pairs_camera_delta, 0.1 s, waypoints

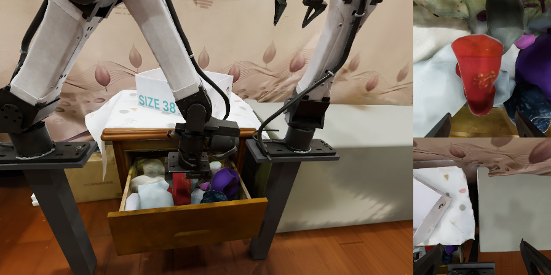R 264 -364 619, -11 54 83, 99 0 13, 92. L -58 125 548, -15 74 65, 98 1 22, 72. Camera 523, 6 -87 -49

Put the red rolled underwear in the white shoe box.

R: position x=+0 y=+0 z=+0 | L: position x=-10 y=+17 z=+12 rotation rx=-0.5 ry=-0.1 rz=+2.1 grip=-1
